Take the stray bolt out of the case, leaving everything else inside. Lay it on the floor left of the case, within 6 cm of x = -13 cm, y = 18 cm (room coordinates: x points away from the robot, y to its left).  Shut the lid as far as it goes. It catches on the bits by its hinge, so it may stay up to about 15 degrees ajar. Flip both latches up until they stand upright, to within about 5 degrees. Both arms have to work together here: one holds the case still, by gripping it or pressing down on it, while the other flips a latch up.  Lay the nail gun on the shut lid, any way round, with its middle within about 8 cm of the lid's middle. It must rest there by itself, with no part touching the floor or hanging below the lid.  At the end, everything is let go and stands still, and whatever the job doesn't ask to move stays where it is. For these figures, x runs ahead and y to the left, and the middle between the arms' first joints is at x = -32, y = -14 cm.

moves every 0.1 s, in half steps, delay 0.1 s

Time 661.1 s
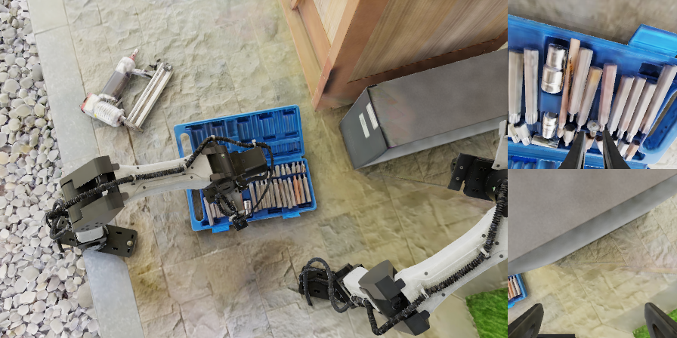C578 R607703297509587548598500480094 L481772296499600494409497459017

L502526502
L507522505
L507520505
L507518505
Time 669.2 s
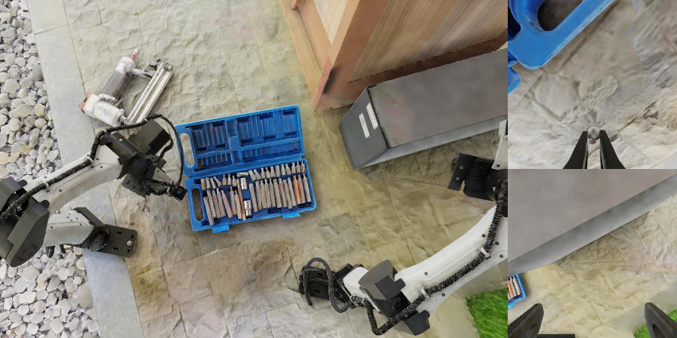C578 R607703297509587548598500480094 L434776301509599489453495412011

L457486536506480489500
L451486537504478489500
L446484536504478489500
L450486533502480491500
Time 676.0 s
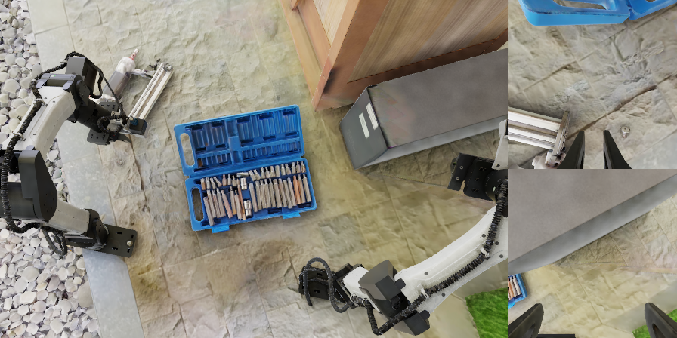C578 R607703297509587548598500480094 L422764328543589484477493403017

L581502542487518460500
L582504539485518458500
L584502537482518457500
L579502534481516459500
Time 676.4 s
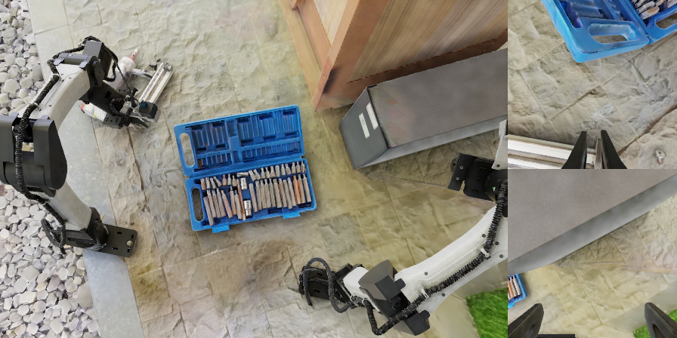C578 R607703297509587548598500480094 L432765338554581477468494405013

L581504533477516460494
L583502531473516461494
L575502527473514463500
L579514514470512464495
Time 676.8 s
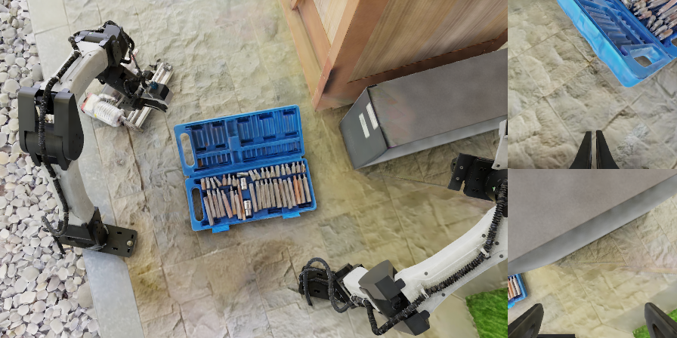C578 R607703297509587548598500480094 L443766348563571468460494409005

L574520502466510466495
L563520497470508474500
L551526483479504478500
L539526473486502483500
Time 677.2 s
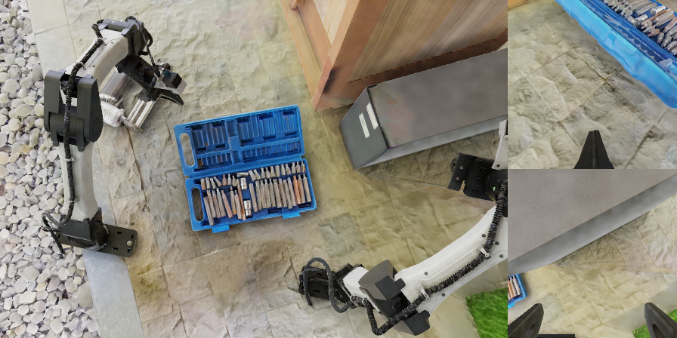C578 R607703297509587548598500480094 L453770352568560457453490412000

L535530472490500484500
L532536477495500485500
L530534485499498486500
L527530490501498485500
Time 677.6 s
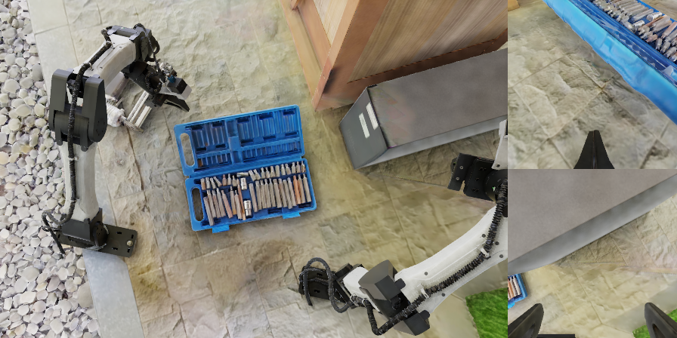C578 R607703297509587548598500480094 L455773349569557455452490413000

L525526493503498485500
L525522493503498485500
L525522491505498485500
L527518490505498485500
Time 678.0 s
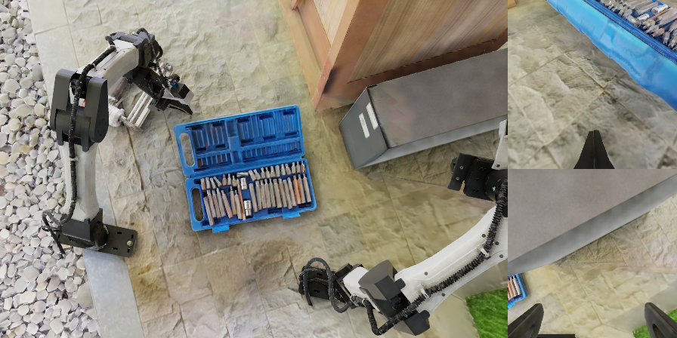C578 R607703297509587548598500480094 L457776348570557456452493413000

L523512493503498485500
L520500500503498487500
L518496500501498487500
L516496497499498488500
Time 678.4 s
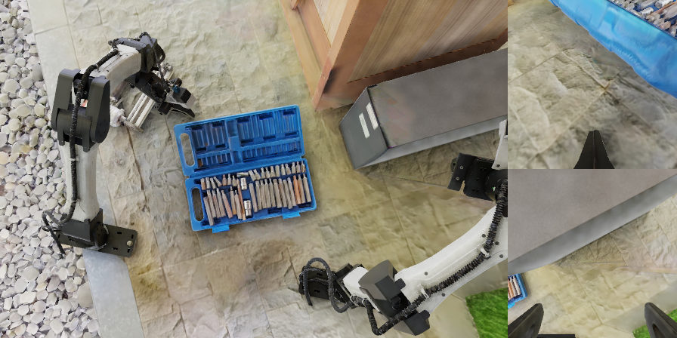C578 R607703297509587548598500480094 L458779347571556457451495413000

L515494495499498488500
L515494495500498490500
L515494495498498490500
L515494495498498490500
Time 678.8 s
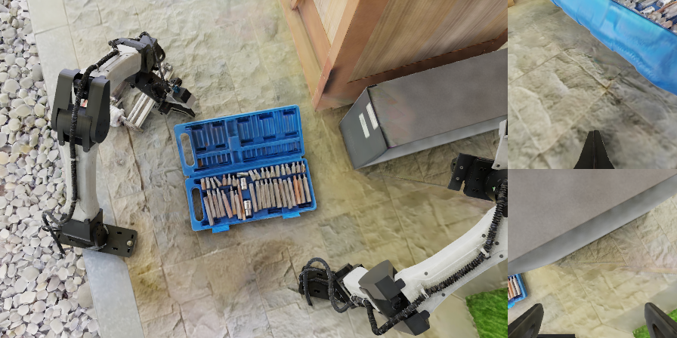C578 R607703297509587548598500480094 L458779347571556458452496413000

L515494495498498490500
L515494495498498490500
L515494495500498490500
L515494495500498490500
L515494493500498490500
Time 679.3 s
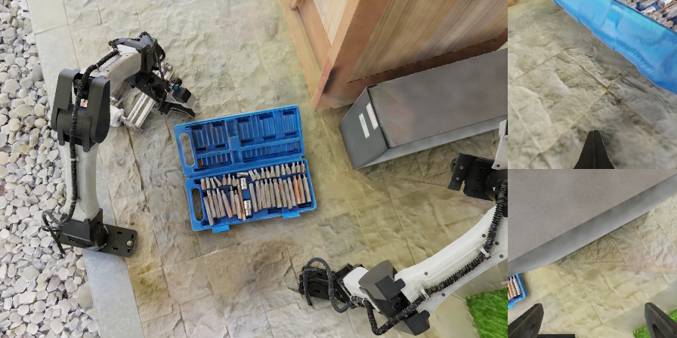C578 R607703297509587548598500480094 L458779347571557458452496412000

L515492493497498488500
L515490493497498488500
L515490495499500488500
L515490495500500490500
L515490495500500490500
L515490495500500490500
L515490495500500490500
L515490495500500490500
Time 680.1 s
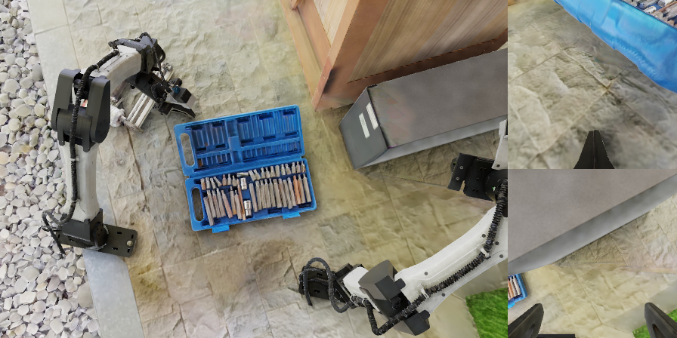C578 R607703297509587548598500480094 L458780347571556458452496412000

L511492495500500490500
L507494496500498492500
L504496499
hold
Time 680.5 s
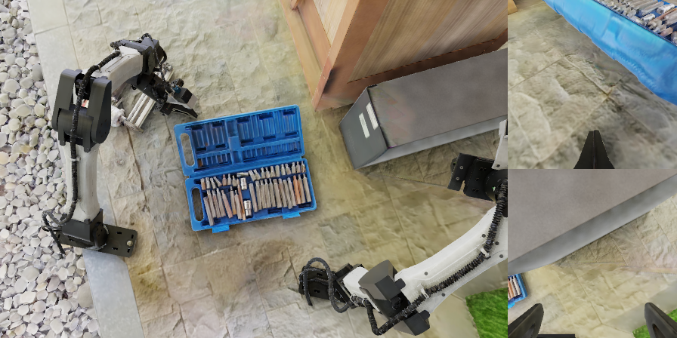C578 R607703297509587548598500480094 L460779346573553458452496412000

L500496502
L500496502
L500496502
L500494502
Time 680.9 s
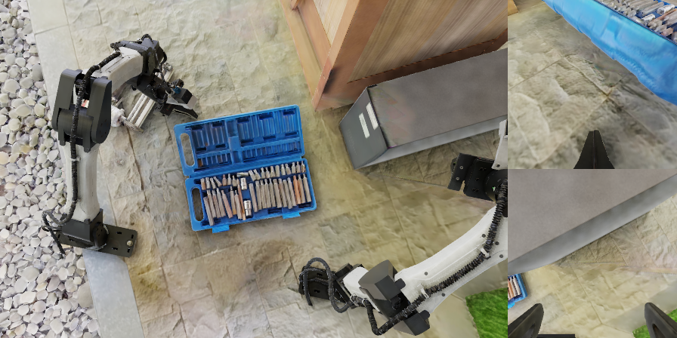C578 R607703297509587548598500480094 L460779346574553458452496412000

L500496502
R482502494 L502496483
R466504487 L507496466
R440504476504500499488 L510492453
R420498472507502496488 L515490456
R420492472509502494494 L515490464
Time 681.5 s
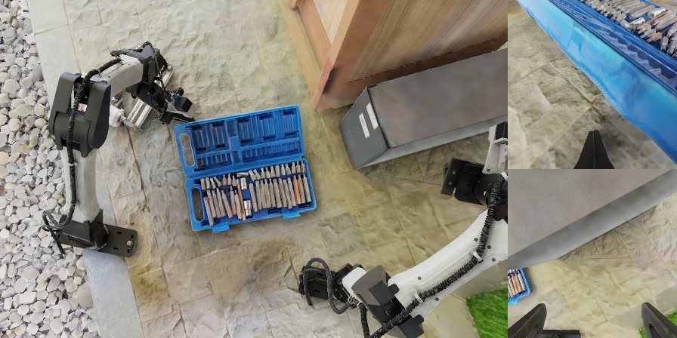C578 R601705295507588547598502481086 L460779339573553457452495413000

R423494474509504494490 L511480475
R429504475507506494490 L511468475
R427512475505506497495 L511456465
R455506483505508495500 L509466467492502500500
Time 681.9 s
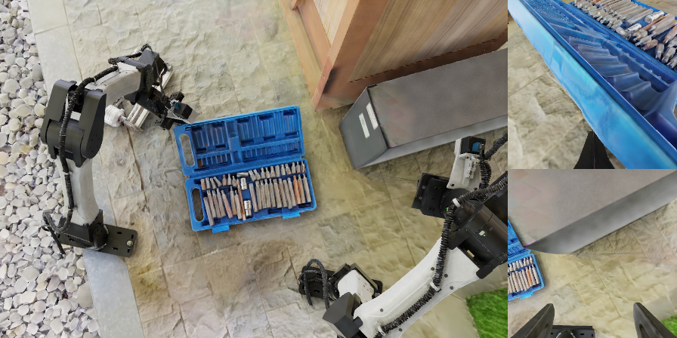C578 R586705290507586550598502483074 L461775337574554461453501412000

R457508483507508494490 L510466463492502500500
R453518484505510495490 L509464459488500503500
R438526479505508497494 L508454451488500503500
R460512484507510496500 L507462458488500501500
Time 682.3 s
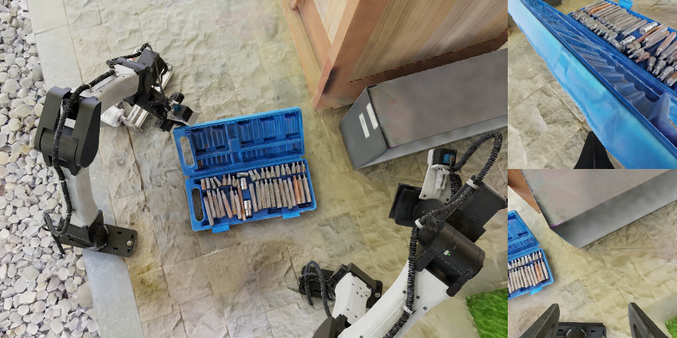C578 R573709286507586551599501484064 L463769334574555462453503412000

R466516485509514494490 L506466454486500501500
R463528488507514494490 L503470450484500503500
R446542485507510496495 L504464442486500503500
R473522489509516496500 L503470450486500503500
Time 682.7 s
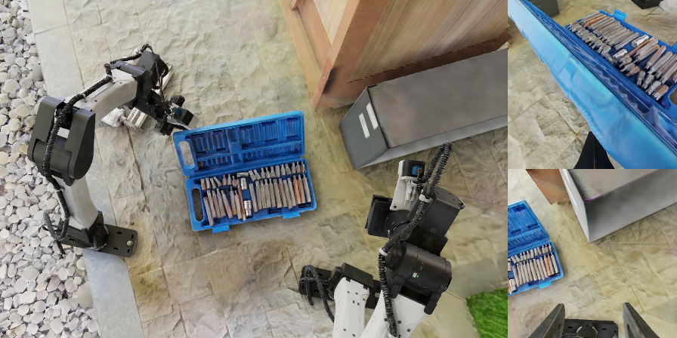C578 R564713282506585552599501487054 L464765330574554461452503412000

R482524494511522495490 L503474450486498503500
R481532496513524495490 L505476448486498503500
R462552496511520495495 L506472441486498503500
R485530499513524495500 L507478458490500502500
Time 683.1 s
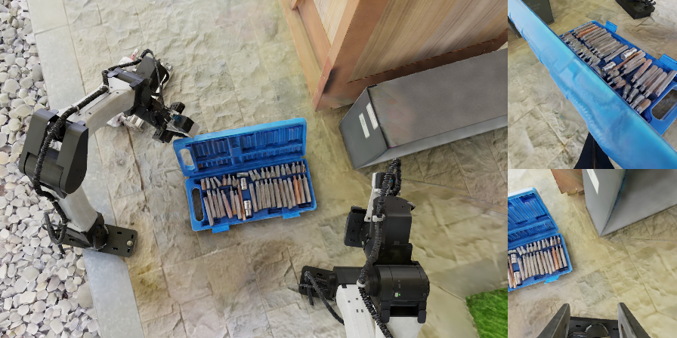C578 R554720278505585553600500490044 L465760323574554460452501412000

R495526503518532496490 L508482459492498502500
R493532504518536498490 L511484457494498499500
R469548499518524498495 L512480444494498499500
R488532501516528499500 L511484457494498499500
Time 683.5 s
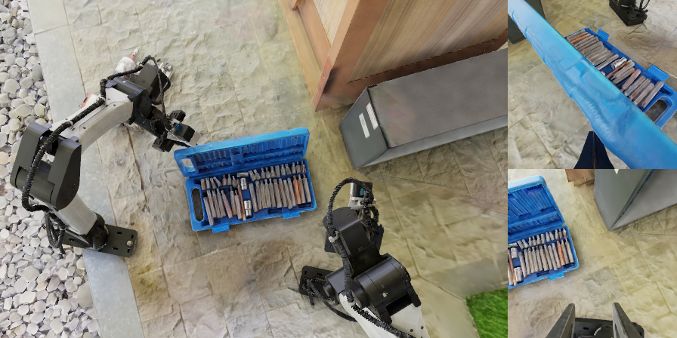C578 R546727276506584554600499491035 L466756317574554460452500412000

R494532501518532498490 L511490459494496501500
R490540500516532497490 L513496456494496501500
R474560493513522493495 L515496446496496501500
R489542498512522491500 L512498461
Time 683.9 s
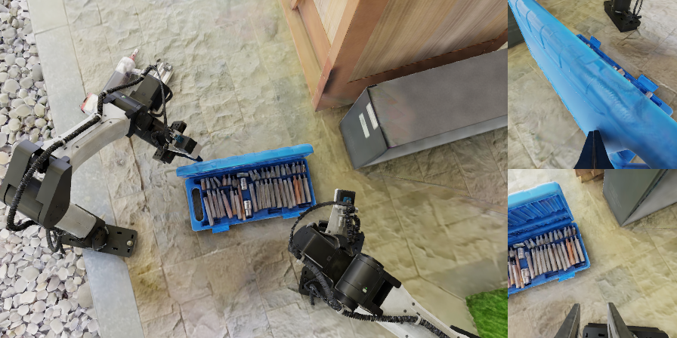C578 R539735275506582557599502487025 L467754309574554459452499412000

R488538503515524495490 L513506466499488506500
R478538503518522498490 L514514468500482510500
R463554498518514496495 L515520458503478514500
R472538502516512499500 L513516477503480512500
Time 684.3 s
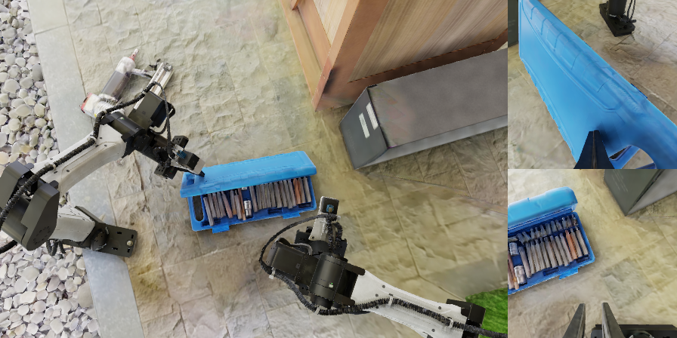C578 R534744272512582557598499482016 L469754300574555461454498411000

R470536504519514502493 L514522489505478513500
R462538506519512504493 L515532493505474513500
R453552500518508500500 L515540484509474514500
R466538505516508499500 L512532497509476512500
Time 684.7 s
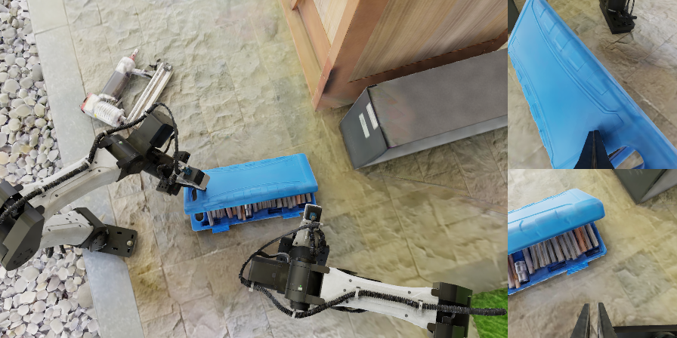C578 R527752270514580558598498479007 L470757292572559465460494408000

R469542507517508502493 L515532505511474512500
R471548506519506504493 L518536506513470512500
R477546505516504500500 L517536504512474510500
R485550507516502500500 L514532515511478506500
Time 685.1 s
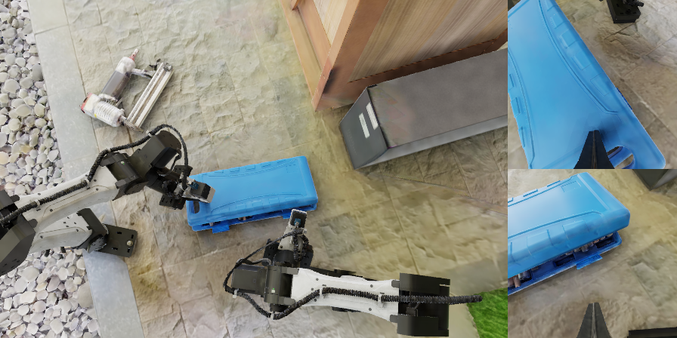C578 R521762268517579559597496477000 L470763285569566471467492406000

R492546512515502503500 L515526530511480502500
R499544513515500501500 L513530530510484500500
R499528515514500499500 L510528528513486501500
R501520514514498499500 L508532529513488503500
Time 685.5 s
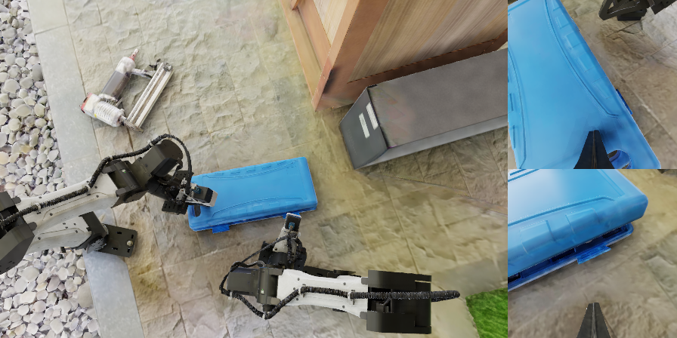C578 R519770268517579559597499475000 L471764285571565473471492405000

R503518514514498497500 L506536529511490504500
R509520514513498493500 L504540528511490506500
R511516512513498493500 L502544528510490506500
R511510512511498494500 L500544527510490508500
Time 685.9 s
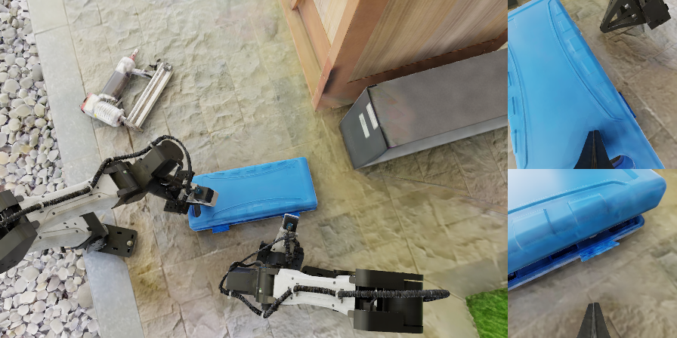C578 R518774269515579560597501475000 L472764285573563474471494405000

R513508513511498494500 L497542525510490508500
R515510513512498491500 L495542524508488510500
R517512513512498491500 L493542524509488512500
R519510512512498489500 L493540524509488512500
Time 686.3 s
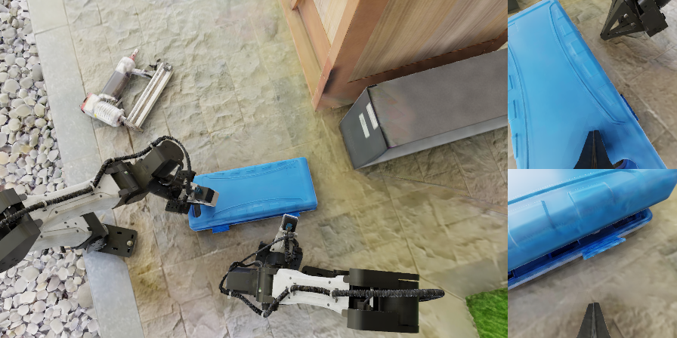C578 R517776269514579560597502475000 L473765286574562474470495405000

R517502513512498491500 L493540524509488512500
R515498513512498491500 L493540524507488513500
R517494513512498491500 L493540524507488513500
R519494512512498489500 L493540524507488513500
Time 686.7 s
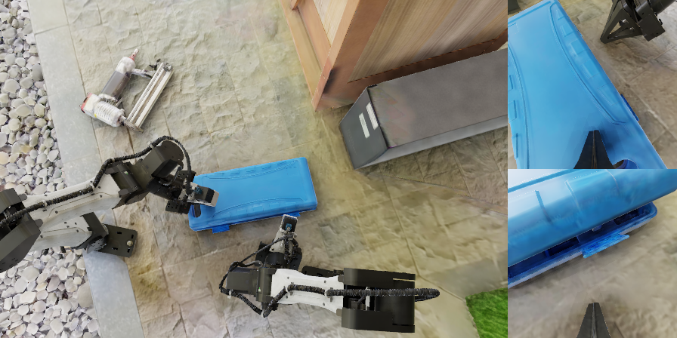C578 R517778269514579560597503475000 L473765286574562474470495405000

R521494512512498489500 L493540524507488513500
R521494512512498489500 L493540524509488512500
R521494512512498489500 L493540524509488512500
R521494512512498489500 L493540524509488512500
R521494512512498489500 L491540523507488515500
R519494510510498490500 L491540523507488515500
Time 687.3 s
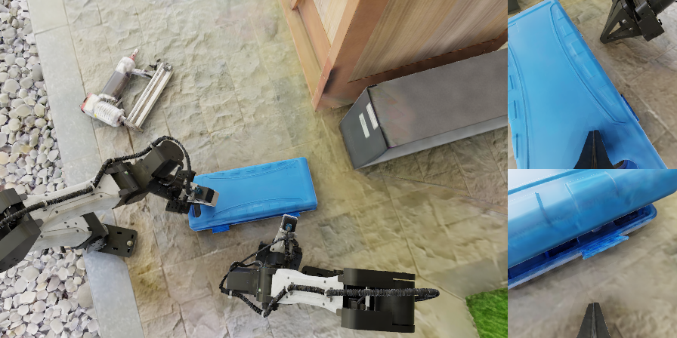C578 R518778269514578561597502475000 L473765286574562474470495405000

R514494507507500492500 L491540523507488515500
R509496504505500493500 L491540523507488515500
R511496502503500493500 L491540523507488515500
R511496502501500494500 L493540522507488513500
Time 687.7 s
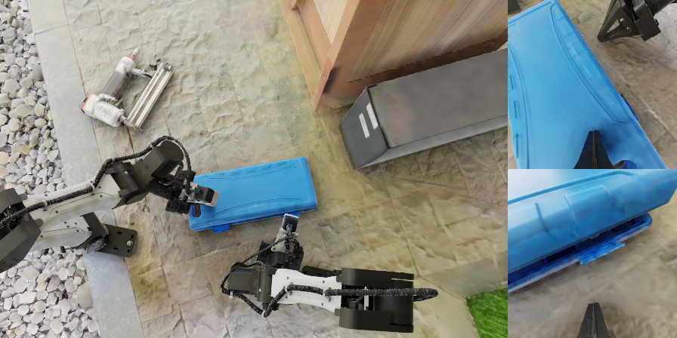C578 R519777270515576563597501475000 L473765286574562474470495405000

R508496500 L491540523507488515500
R508496500 L491540524507488515500
R508496500 L491540523507488515500
R508496500 L491540523507488515500
R508496500 L491540523507488515500
R508496500 L491540523507488515500
R508496500 L491540523507488515500
R506496501 L491540523507488515500
R504496501 L491540523507488515500
